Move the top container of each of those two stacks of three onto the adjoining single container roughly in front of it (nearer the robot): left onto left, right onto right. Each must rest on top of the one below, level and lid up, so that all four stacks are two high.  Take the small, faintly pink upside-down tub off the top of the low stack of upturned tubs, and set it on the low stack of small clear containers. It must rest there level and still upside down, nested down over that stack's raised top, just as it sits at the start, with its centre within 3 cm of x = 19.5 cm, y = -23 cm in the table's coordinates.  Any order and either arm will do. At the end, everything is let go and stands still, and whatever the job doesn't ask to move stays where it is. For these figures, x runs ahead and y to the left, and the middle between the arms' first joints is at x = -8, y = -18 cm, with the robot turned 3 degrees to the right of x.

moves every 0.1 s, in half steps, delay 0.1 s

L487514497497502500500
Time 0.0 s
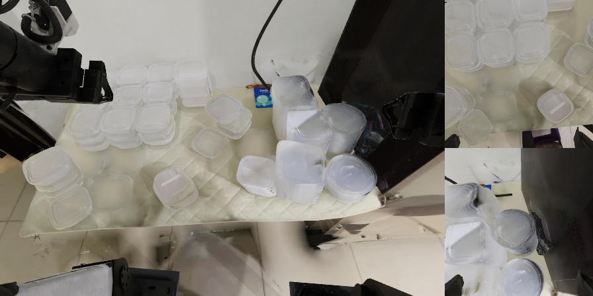C555 R575569310505557582600502493092 L435569320501588548600503492092

L472526492494506500500
L452540488493514499500
L443542490496522499500
L443542490497528497500
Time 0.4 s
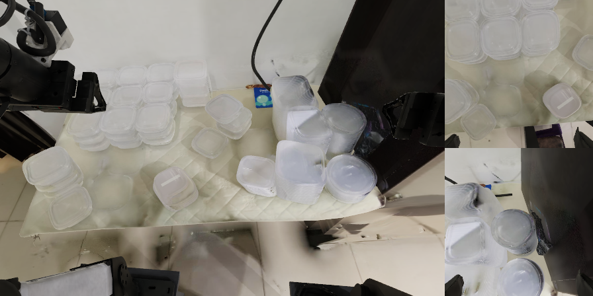C555 R575569310505557582600502493092 L429574317501590543600502493092

L444542491498534499500
L443544493498538499500
L440544493501540498500
L460530497503534500500
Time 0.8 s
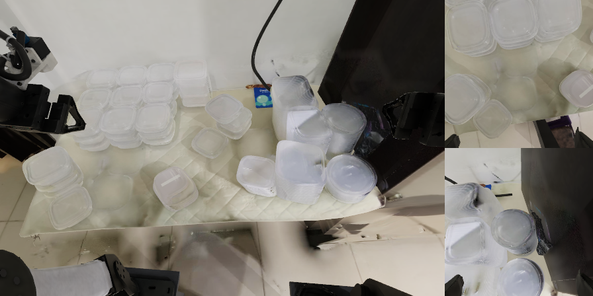C555 R575569310505557582600502493092 L418582314506592539599500484092

L457526498504534501500
L449526498506534502500
L432534497504534501500
L452524501504530501500
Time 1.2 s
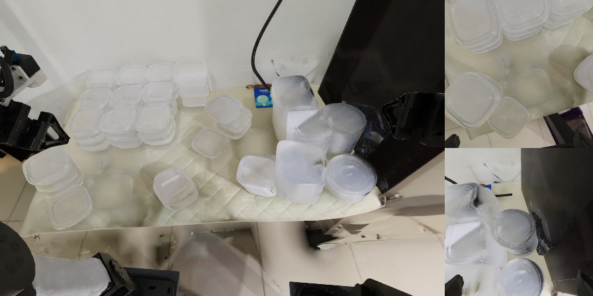C555 R575569310505557582600502493092 L408588313511593536596499472092

L452520501506530502500
L443516499507530504500
L426522497506532505500
L443512501508528507500
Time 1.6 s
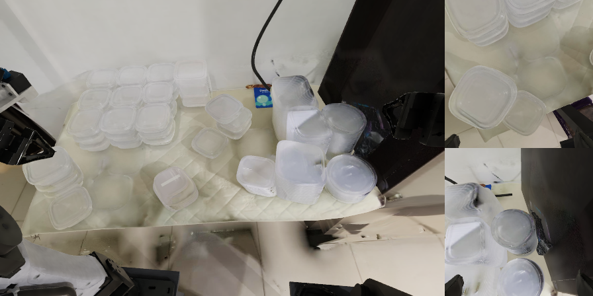C555 R575569310505557582600502493092 L399594311516593532592498461092

L448516500507528504500
L443522496507528504500
L433534492503528503500
L447528494502526501500
